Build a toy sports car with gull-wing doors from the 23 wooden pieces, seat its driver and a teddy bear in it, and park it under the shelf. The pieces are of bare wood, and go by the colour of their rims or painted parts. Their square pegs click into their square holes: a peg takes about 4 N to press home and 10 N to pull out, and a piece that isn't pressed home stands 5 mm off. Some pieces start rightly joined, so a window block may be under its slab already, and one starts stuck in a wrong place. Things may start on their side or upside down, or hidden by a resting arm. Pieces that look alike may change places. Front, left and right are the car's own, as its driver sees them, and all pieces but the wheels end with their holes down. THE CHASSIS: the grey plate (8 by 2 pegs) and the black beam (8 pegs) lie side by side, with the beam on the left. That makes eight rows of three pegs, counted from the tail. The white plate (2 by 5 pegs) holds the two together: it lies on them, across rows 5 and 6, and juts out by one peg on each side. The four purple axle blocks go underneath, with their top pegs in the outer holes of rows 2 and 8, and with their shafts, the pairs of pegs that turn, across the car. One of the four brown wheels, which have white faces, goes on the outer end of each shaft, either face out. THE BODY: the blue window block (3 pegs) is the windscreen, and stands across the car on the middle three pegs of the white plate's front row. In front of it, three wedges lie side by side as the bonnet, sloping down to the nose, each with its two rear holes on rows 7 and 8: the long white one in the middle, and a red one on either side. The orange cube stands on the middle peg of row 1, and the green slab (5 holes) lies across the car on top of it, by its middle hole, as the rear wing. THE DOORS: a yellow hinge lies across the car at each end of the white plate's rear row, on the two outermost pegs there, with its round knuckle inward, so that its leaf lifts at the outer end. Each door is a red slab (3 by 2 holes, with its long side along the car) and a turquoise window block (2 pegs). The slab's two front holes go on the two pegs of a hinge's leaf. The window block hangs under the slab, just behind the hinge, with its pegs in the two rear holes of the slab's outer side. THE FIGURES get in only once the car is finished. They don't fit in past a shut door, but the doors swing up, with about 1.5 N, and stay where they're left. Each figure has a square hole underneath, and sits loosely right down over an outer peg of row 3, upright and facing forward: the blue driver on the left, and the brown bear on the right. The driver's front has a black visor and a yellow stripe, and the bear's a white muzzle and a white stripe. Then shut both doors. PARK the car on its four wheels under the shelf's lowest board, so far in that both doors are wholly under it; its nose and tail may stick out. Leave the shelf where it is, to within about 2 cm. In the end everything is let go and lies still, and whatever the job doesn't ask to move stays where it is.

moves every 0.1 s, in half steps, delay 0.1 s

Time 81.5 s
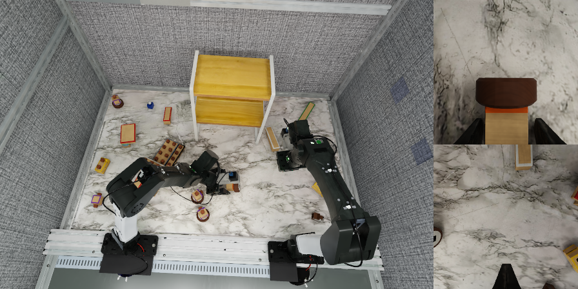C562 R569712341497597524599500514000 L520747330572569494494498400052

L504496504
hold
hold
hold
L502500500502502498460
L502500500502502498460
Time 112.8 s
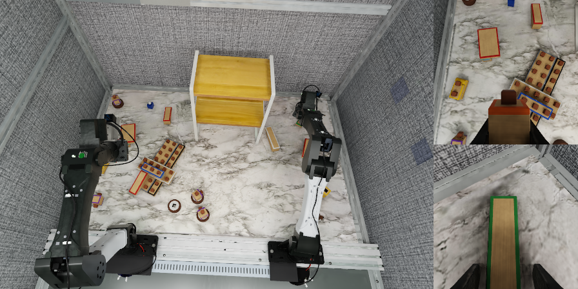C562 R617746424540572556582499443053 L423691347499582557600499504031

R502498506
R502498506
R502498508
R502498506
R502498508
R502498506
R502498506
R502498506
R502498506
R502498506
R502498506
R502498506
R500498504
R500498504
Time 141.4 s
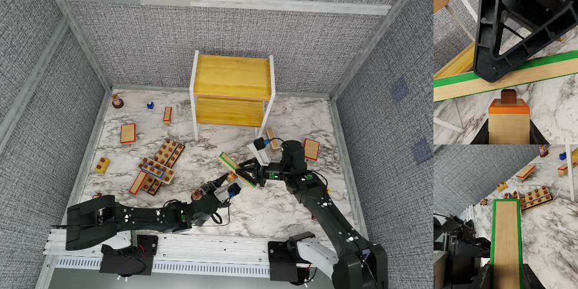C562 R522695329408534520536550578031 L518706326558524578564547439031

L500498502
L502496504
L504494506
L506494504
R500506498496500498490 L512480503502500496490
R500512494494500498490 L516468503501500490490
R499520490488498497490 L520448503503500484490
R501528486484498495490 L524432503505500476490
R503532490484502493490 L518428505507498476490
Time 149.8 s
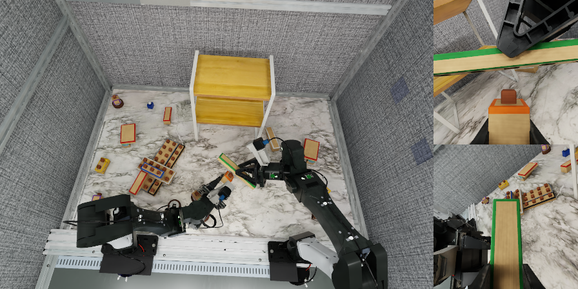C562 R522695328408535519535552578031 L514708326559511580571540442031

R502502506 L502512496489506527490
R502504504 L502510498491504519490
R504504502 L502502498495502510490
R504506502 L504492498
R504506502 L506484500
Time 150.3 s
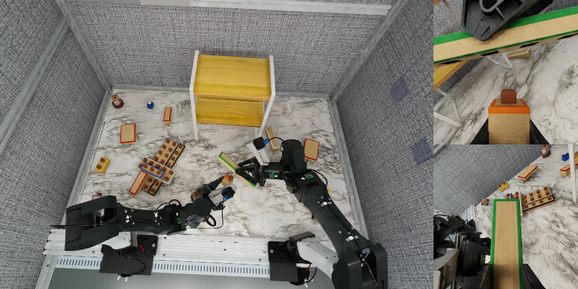C562 R522694329408534519535550579031 L514711325559524577562547438031

R504506502 L506480500
R504506502 L508478500500500494490
R504506502 L508476500500500494490
R502504502 L506478500500498494490
L508476500500500494490
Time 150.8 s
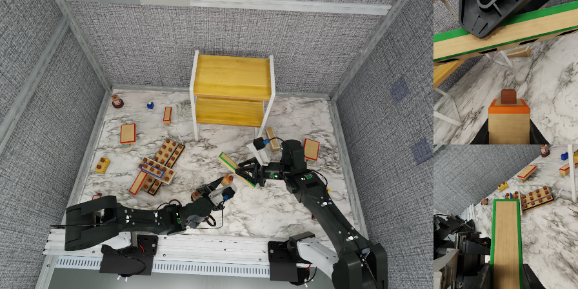C562 R522694329408534520536550579031 L513712325559525577562548437031

L508476500500500494490
L508476500500500494490
L506476500500498494490
L506476500500500494490
L506478500500500494490
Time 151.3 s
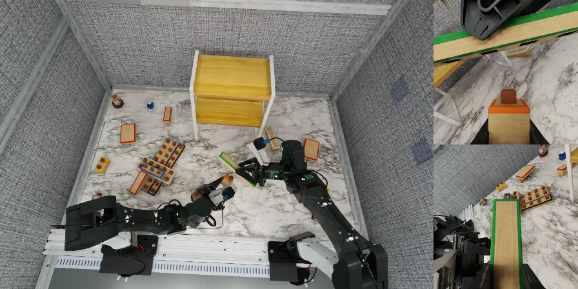C562 R522695329409535521537550578031 L514711325559525577562548437031

L504482500
L506484500
L506484500
L506484500
L506484500
L506484500
L504486500
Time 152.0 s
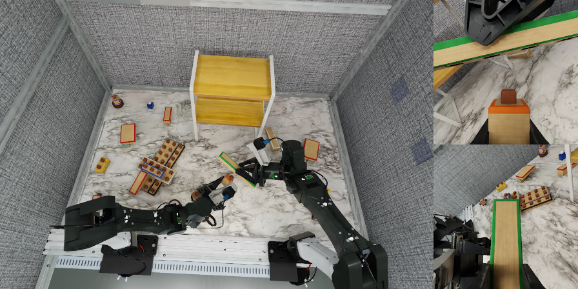C562 R522695329409535521537550578031 L514711325559524577562547437031

L502490500
L500496498
hold
hold
L506492504500498500490
L519478511
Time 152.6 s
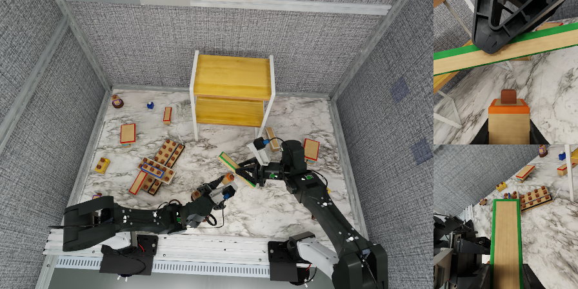C562 R522695329409535521537550578031 L514709325559524577563546437031

L523472515500496500490
L515482511
L502506508498496506490
L496514506498496506490
L496514506498496506490
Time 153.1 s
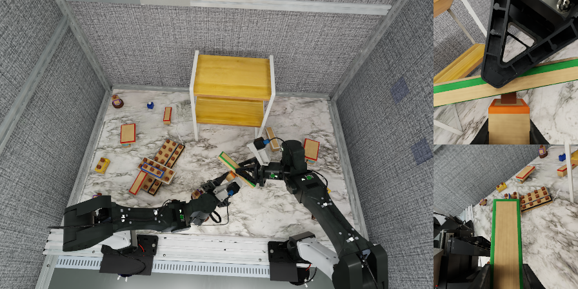C562 R522694329408534521537550579031 L518704326559522577564545438031

L498510506
L498510506
L498508506
L496510504
L496510504
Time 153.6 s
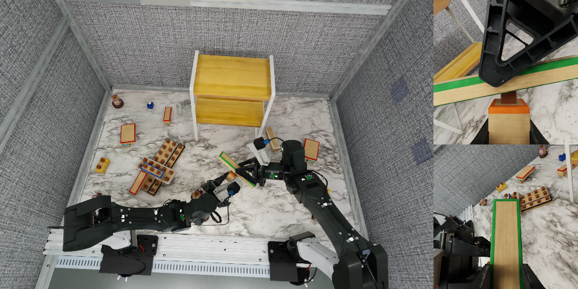C562 R522694329408534521537550579031 L518704326559523577564545438031

L498508506
L496508506
L496508506
L498508504
L498508504
L498508506
L498508506
L498508506
L498508506
L498508506
L498508504
L496510504
L498508504
L498508502
L498508502
L498508502
L498506502
L500506502
L502506502502500500490
L504504504
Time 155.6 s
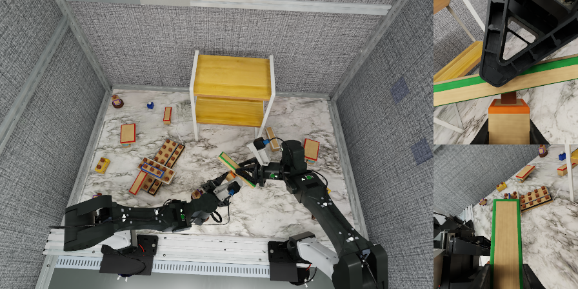C562 R522694329409535521537550578031 L517705326558524578564546438031

L504500504
R500506496496498500490 L508482504504500494490
R500512494494498498490 L512466503505502490490
R501520488490498497490 L516450503507502482490
R501526484486498497490 L518438503507502476490
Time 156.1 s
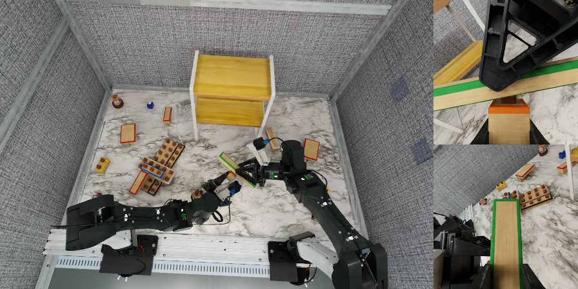C562 R522695329409535520537551578031 L518705327558524578564546439031

R503532486484500495490 L514428505508500471490
R505538488482502493490 L510418507510498469490
R509544489481504491490 L507410510510496467490
R511548489479506489490 L505402512510494465490
R514550491479506489490 L503400512512494463490
R514552491477508487490 L503396514512492461490
R513550489477506489490 L503396514512492461490
R511550489479506489490 L503396512512494461490
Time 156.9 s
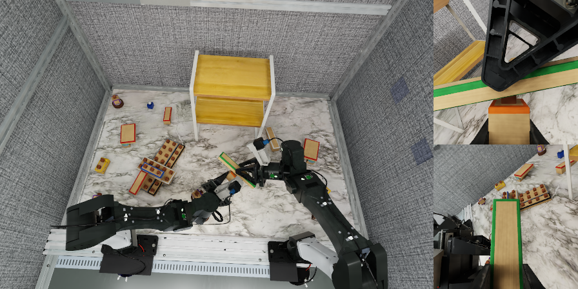C562 R523696329409536521538550578031 L518705327557524578564546439031

R511548487479506489490 L505398510513494451490
R511548487479504491490 L507398510517494443490
R509546485477504491490 L508400508518494433490
R509546483477502491490 L510402505520494427490
R505546480477500491490 L510402501520496427490
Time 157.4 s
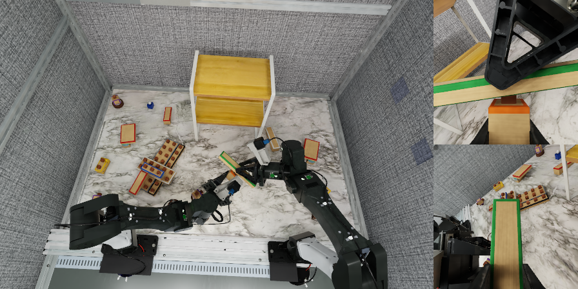C562 R523696330410536523539549578031 L518705328557519580568543441031

R503542476476498493490 L510402497520498429490
R500540470476496495490 L512400493520502429490
R496538466474494497490 L514396491520504429490
R494540458472490498490 L515382487519508437490
R491544452468488498490 L515368485517512443490
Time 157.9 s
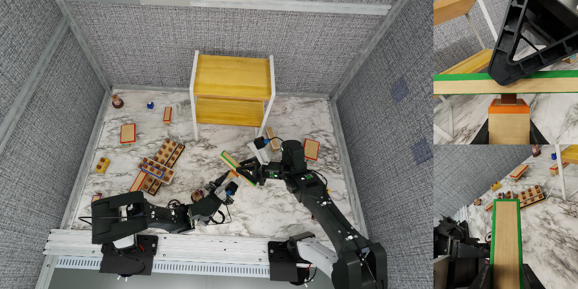C562 R523696331410537524541549577031 L520707329556506583576535446031

R493552446464488496490 L515352483519514443490
R493560442458490496490 L517338481521514439490
R493564440454492497490 L517334479521512437490
R494568436452492497490 L517330479522510433490
R494568436456492494490 L517328479518510433490
R494568436458490492490 L519328481516510433490
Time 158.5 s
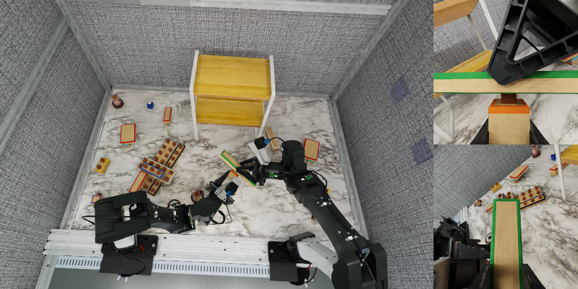C562 R523696331410536525541549577031 L520707329556505583577535447031

R493568438459488490490 L517324483514514433490
R493566440461484488490 L517322485516516435490
R493564442459482490490 L515320485518520433490
R493562444458480492490 L517320481520524431490
R495560444458482496490 L517322481520524429490
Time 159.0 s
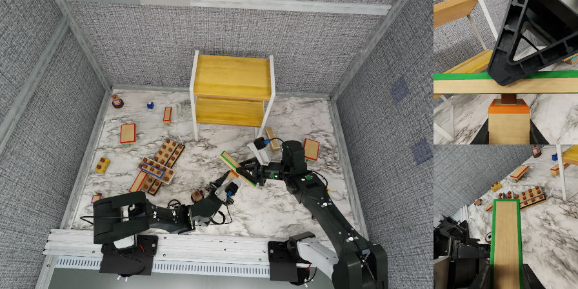C562 R523696331410537524540548578031 L520707329556505583577535446031

R495560442456484500490 L519324479522524427490
R496564436456488498490 L519326475520522429490
R494568436456492496490 L521326473518518429490
R494568436454494495490 L519328473518516429490
R494570436451494491490 L519328475518516431490
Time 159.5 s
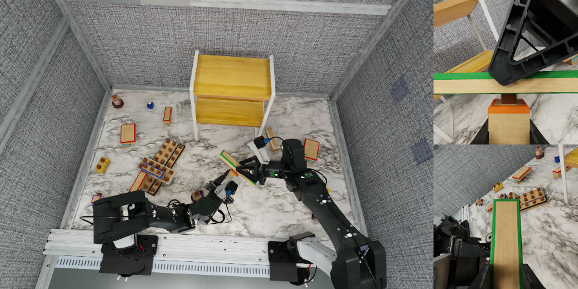C562 R523696331409535523538547579031 L520706330556505583576535446031

R493550450464492494490 L515366481515512447490
R494530464476494497490 L513404487510508461490
R493510474486494501490 L509442489507506478490
R493488486496494502490 L504478492504504492490
R493490484496494502490 L504476492504504492490
R493492484496494502490 L504474492503504490490
R493492484496496502490 L506474492503504490490
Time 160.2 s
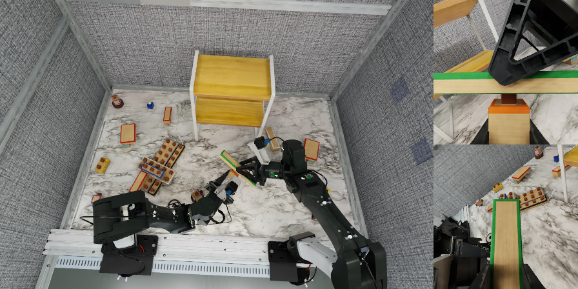C562 R523696331409535523539548578031 L520707330556505583576535446031

R493492484496496502490 L506472492503504490490
R495492486496496502490 L505472490503504490490
R495492488496496502490 L505472490503506490490
R497494488 L507472490503506490490
R497492488496496502490 L507472490503506490490
R497494488496496502490 L505472490503506490490
R497492488496496502490 L505472490503506490490
R497494488496496502490 L505472490503506490490
R497492488496496502490 L506472492503504490490
R497494488496496502490 L506472492503504488490
R497494488496496502490 L506472492503504490490
R497492488496496502490 L506472492503504490490
R497494488496496502490 L506472492503504490490
R497494488496496502490 L506472492503504490490
R497494488496496502490 L506472492503504490490
R497494488496496502490 L506472492503504490490
R497494488496496502490 L506474492503504490490
R497494490496496502490 L504474492503504490490
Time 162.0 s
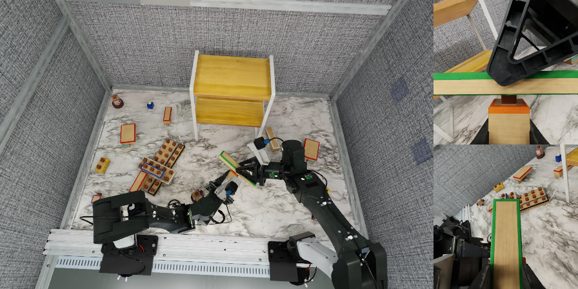C562 R523695330409535522538548579031 L520706330556505583576535446031

R497496490494498502490 L504478494503504490490
R498500492494498500490 L504480496504504492490
R498502494 L504482496502504492490
R498504494494498500490 L504482496502504492490
R498504494 L504484496502504494490
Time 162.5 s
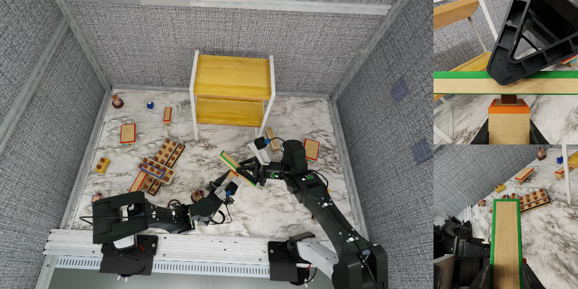C562 R523694330409534522537548579031 L520705329556504583577534446031

R498504494 L504484496502504494490
R498504494 L498492494502504494490
R498504494 L494500492502504494490
R498504494 L485510489502504494490
R498506496 L479522487502502496490
R500504502 L475532489
R502504506 L473542491
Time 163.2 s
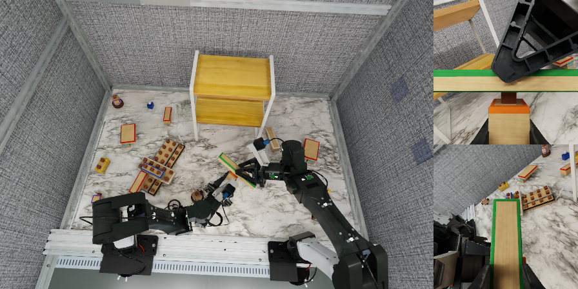C562 R522694328408534519535550579031 L519705327558501581577532445031

R505502510 L478542495499500510490
R503500512 L480542499495500522490
R503498512506504500490 L482540501494502536490
R503496514506504500490 L482536501491504547490
R503496514506504500490 L484536501491506549490
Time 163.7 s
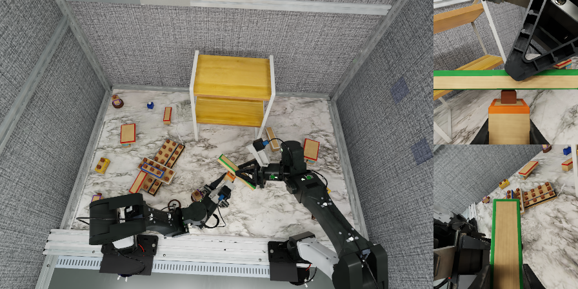C562 R522695327408535518535553577031 L516704326559501581576532444031

R503496512506504500490 L488538501491508551490
R503496512506504500490 L492540504490506545490
R503496512506504500490 L494542506492504540490
R503496512508504500490 L496542504494502532490
R503496512508504500490 L496540506495502526490
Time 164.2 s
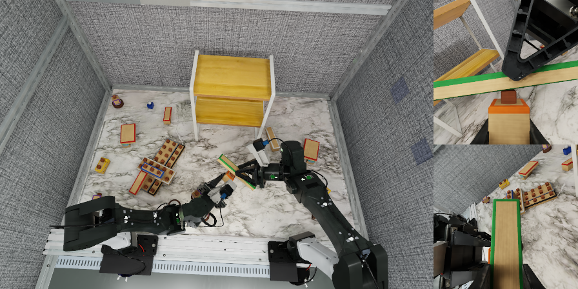C562 R522695327408535518535553577031 L515703325561513578568542440031

R503496512508504500490 L492538506495500520490
R503496512508504500490 L490536507497498518490
R503496512508504500490 L488536509497498518490
R503496512508504500490 L488536509497498518490
R503496512508504500490 L488536509497498518490
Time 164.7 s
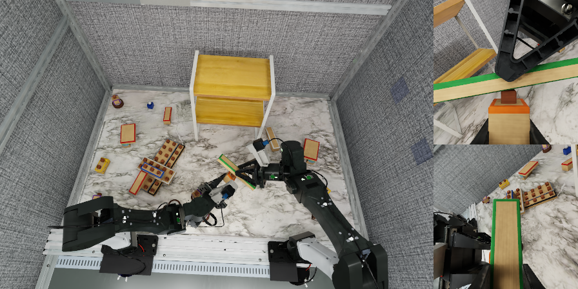C562 R522695327408535518535553577031 L516704325562515577566543439031

R503496510506502500490 L488536509497496518490
R502498508 L488538509497496518490
R502498506 L488538509495496518490
R502498506 L488538509495496518490
R502498504 L488538509495496518490
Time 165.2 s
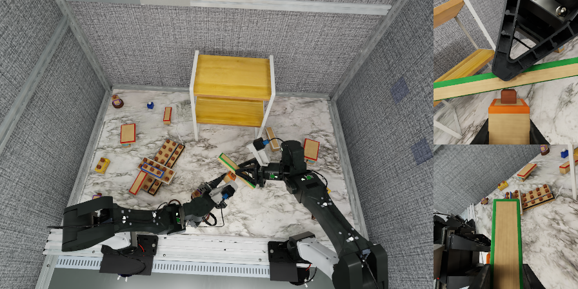C562 R522695328408535519536551578031 L516703325562515577566543438031

R502498504 L488538509497496518490
R502498504 L488538509497496516490
R502498504 L488538509497496516490
R502498506 L488538509497496516490
R502498504 L488538509497496516490
L488538509497496516490
L488538509497496516490
L490534507497498514490
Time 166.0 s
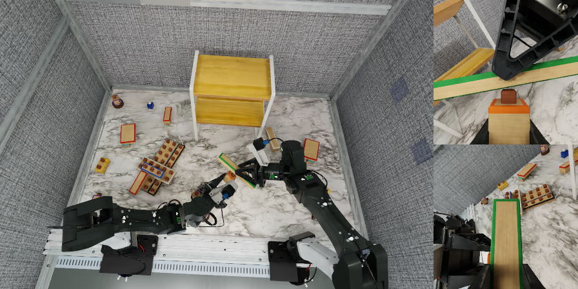C562 R522695328408535519536551578031 L515704325561516577565544439031

L494530502497498512490
L496526500497500510490
L496524500499500510490
L496522500498500508490
L496520500498500508490
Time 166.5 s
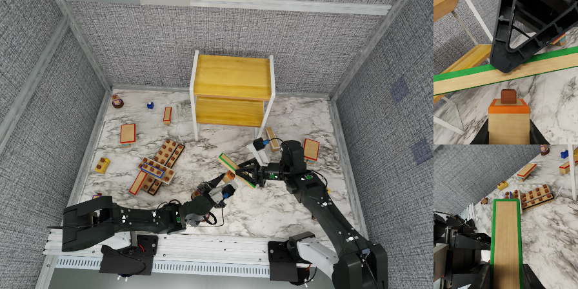C562 R522695328408535519536551578031 L515705325561518577565546439031

L496520500498500508490
L496520500498500508490
L498520500498500506490
L498520500498500506490
L504516502496498506490
L514508503492494508490
L520504505492492508490
L514506503492492506490
L502518502494494508490
L498524498494496508490
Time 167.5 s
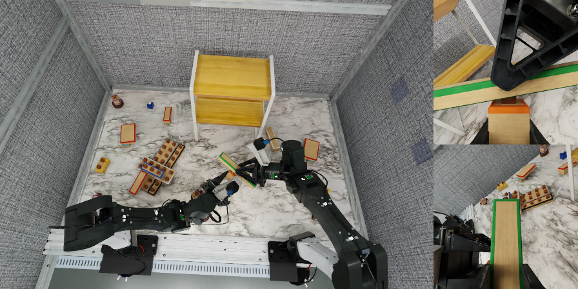C562 R522695329408535520536550578031 L517703327558520579566545440031

L500522496496498508490
R498496498 L500522498496498508490
L498522496496498508490
L498522496496498508490
L500522496496498508490
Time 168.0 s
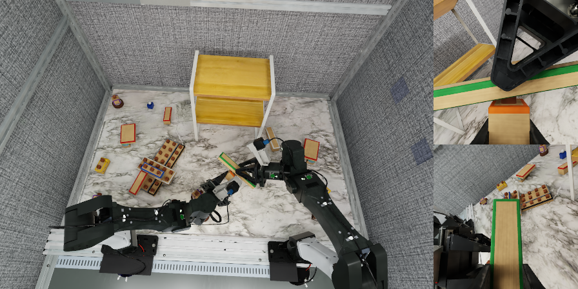C562 R522695329408535520536550578031 L517703327558521579566545440031

L500522496496498506490
L500520498496498506490
L500520496498498506490
L500520496498500508490
L500518496498500506490
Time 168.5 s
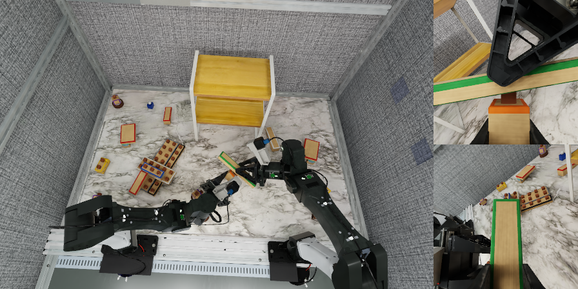C562 R522694329408535521536550579031 L517704327558521579566545440031

R500504496 L500518496498500506490
R500504498 L500518496498500506490
R500504498 L500518496498500506490
R500504498 L500518496498500506490
R500504498 L500518496498500506490
R500504498 L500514498
R500504498 L500510500
R500504498 L498506500
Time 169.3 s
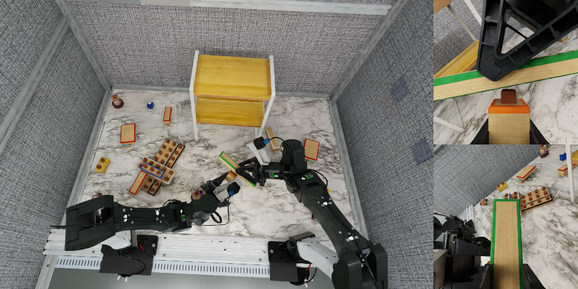C562 R522694329408534520536550579031 L517706326557523578564546439031

R500504498 L498504500
R500504498
R500504498
R500504498
R500504498
R500504498 L498498502
R500504498 L498494504
R500504498 L500492506
R500504498 L502490506
L506486506
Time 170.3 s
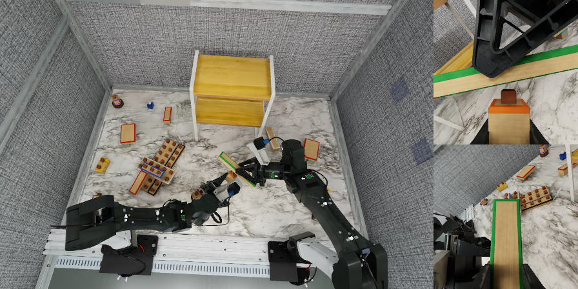C562 R522694329408535520536550578031 L517707326557525578564547439031

L508482506
R500506498498500498490 L512470505502502492490
R500510494496500498490 L516460505503502488490
R499518490490500497490 L518446505505502482490
R501526486486500497490 L518434505507502476490
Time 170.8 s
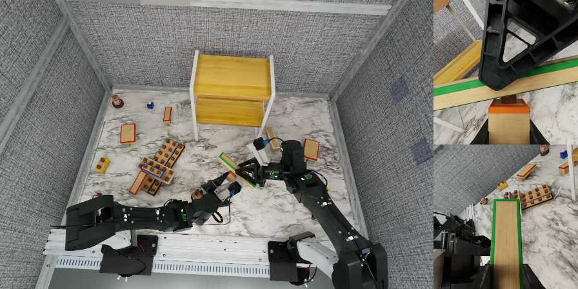C562 R522695329408535520536551578031 L518705327557524578564547439031

R503532490486502493490 L514424507506500472490
R507538490483504491490 L511414509508498467490
R510544491481506489490 L509406512508498465490
R512548493479508489490 L505398514510496463490
R514552493479508487490 L503396514510494463490
R516552495479510487490 L503392516510494461490
R514550495479508487490 L503390516510494459490
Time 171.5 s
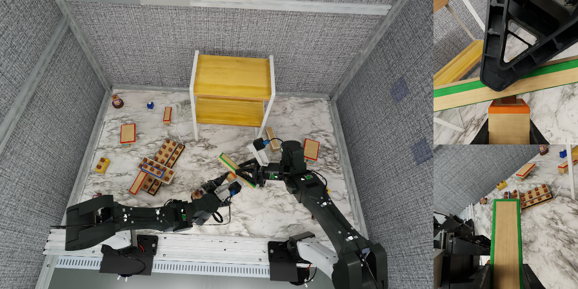C562 R522696329409535520537551578031 L518705326557525578564547439031

R514548493479508487490 L503390516512494459490
R514548493479508487490 L505390514513494449490
R512548491479506489490 L507390514517492439490
R512546491479506489490 L509392514518492431490
R509548489477506489490 L511396511520494425490
R509546485477504489490 L510398507518496425490
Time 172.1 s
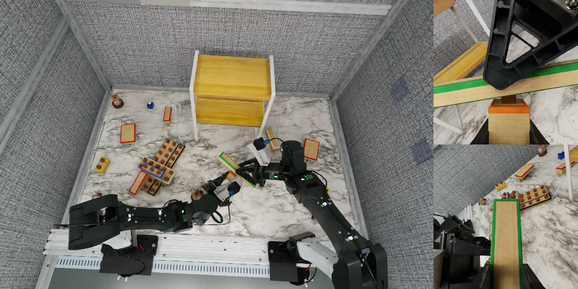C562 R523696329409535521538550578031 L518705327557519580567544441031

R505544482477502491490 L510398503518498427490
R503544478476498493490 L512396501518500429490
R501542474476496493490 L514394499518502429490
R498544466472494494490 L516380495516506435490
R496548460468492496490 L516366493515508443490
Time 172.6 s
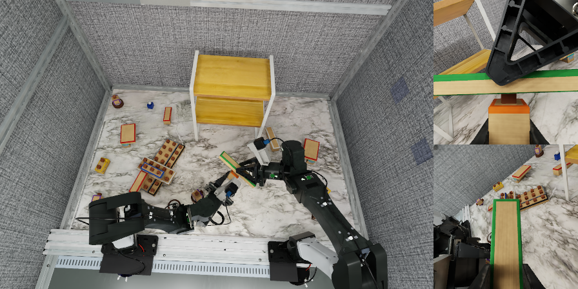C562 R523696330409536523539549578031 L520707328557507582575535445031

R495556454464492494490 L516350491517510441490
R495562450460494492490 L517336489519510437490
R495566446458494492490 L517330489518508435490
R497572444455496490490 L517326489518506433490
R495572446457494486490 L516324491516508435490
R495570448459492484490 L516322493517508437490
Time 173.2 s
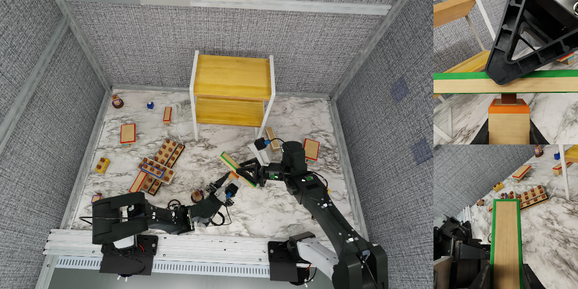C562 R523696329409535523539550577031 L520707328557505582576535445031

R495568450459488486490 L516322493518512435490
R495566452459486488490 L514318493522516433490
R495566454460484492490 L516320493522518431490
R495562454462484498490 L515320489520520427490
R497562450462488500490 L517320487518520425490
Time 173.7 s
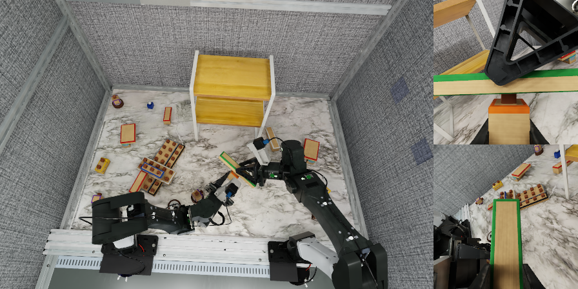C562 R523696330410537522539549578031 L520707328556506582576536446031

R497566448462490498490 L519320483516520425490
R497568446462492494490 L519322483516518427490
R497570446459494490490 L519322483516516431490
R497570446455494488490 L519322485518514431490
R497570446453494489490 L517324487520514433490
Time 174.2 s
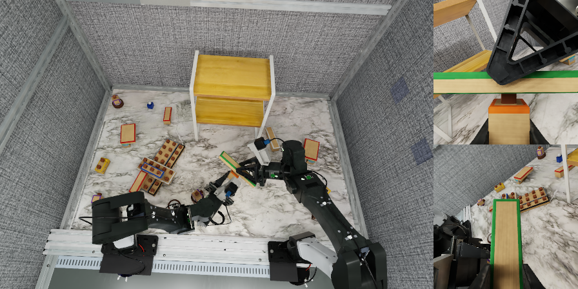C562 R523696330409534522537548579031 L520707329557506582576535445031

R496550460465494492490 L516362491515510447490
R494530472476496495490 L514400495510506463490
R495510482488496499490 L508436498507504478490
R496490494498498500490 L504472500504502492490
R496490492 L504472500504502492490
R496492494 L504468500503502490490
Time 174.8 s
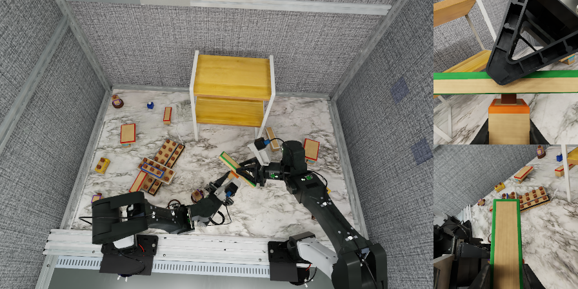C562 R523696330409534522537549579031 L520707328557506582576535445031

R496492494 L504468500503502490490
R498492496 L504468500503502490490
R498492496 L504466500503502490490
R498492496 L504466500503502490490
R498492496 L504466500503502490490
R498492496 L504466500503502490490
R498492496 L504466500503502488490
R498494498 L504468500503502490490
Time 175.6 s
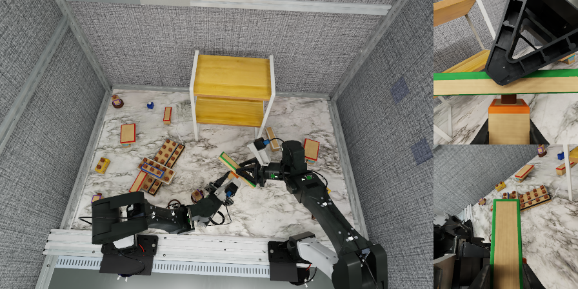C562 R523695329409535521537550578031 L520707328557506582576535445031

L504472500503502490490
L504474500504502492490
L504474500504502492490
L504474500503502490490
L504474500503502490490
L504474500503502490490
L504474500503502490490
L504474500504502492490
L504476500504502492490
L506476500504502492490
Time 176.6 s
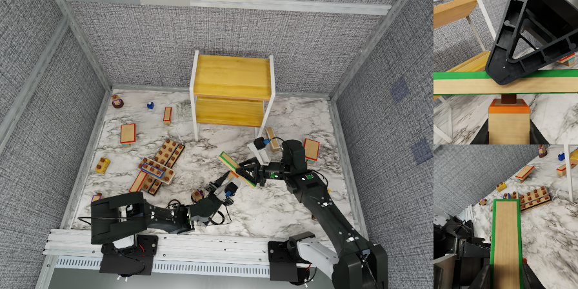C562 R523694329409535521537550578031 L520706328557505582576534445031

L506478500502502492490
L506478500502502492490
L506478500502502492490
L506478498502502492490
L506478498502502492490
L500486496502502492490
L496492496502502492490
L488504493502502492490
L479516489502502492490
L475526487502502494490
R504504504 L473536487
R504504506 L477540489498502508490
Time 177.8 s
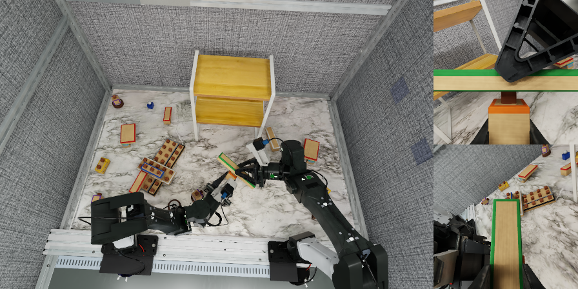C562 R522694328408534519535550579031 L518705327558501582577531445031

R504502508 L481540491495502520490
R505500510 L484540493492504535490
R505500510 L481536491488506543490
R505498510 L482538493489506549490
R505500510 L488542493487506549490
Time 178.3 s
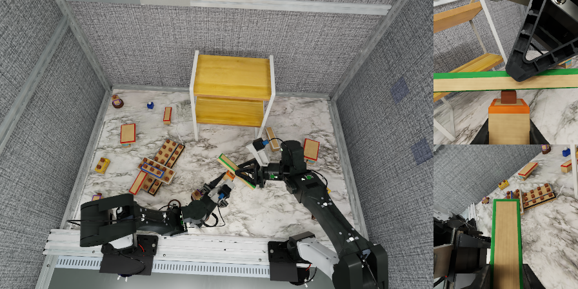C562 R522695328408535519535552578031 L516703326559505580575534443031

R505500510 L492546496488506545490
R505500510 L494546498490504539490
R505500510 L492544500492502531490
R505498510 L490542501493500524490
R505500510 L488542503495500520490
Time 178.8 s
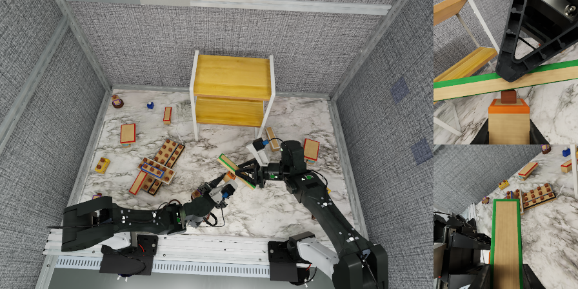C562 R522695328408535519535552578031 L516703325561516578567542439031

R503498510 L488538503497498518490
R503500510 L488534505497498516490
R503500510 L488534505497498514490
R503500510 L488532505497498514490
R503500510 L488532505497498514490
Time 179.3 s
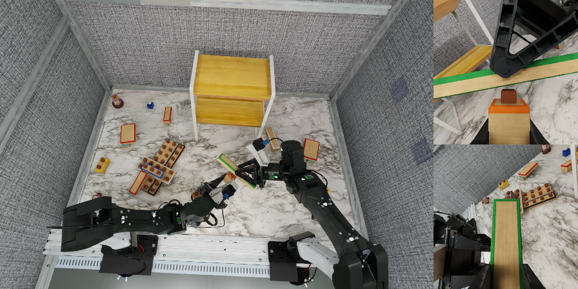C562 R522695328408535519535552578031 L516705325561518577566543438031

R505498510 L488532505497498514490
R505498510 L488532505497498514490
R503498510 L488530505497496512490
R503500510 L488530505497496512490
R503500510 L488530505497496512490
R505500510 L488530503497498512490
R503498510 L488530505497498512490
R503500510 L488528503497498512490
R503500510 L490526503497498512490
R505498510 L490526503499498510490
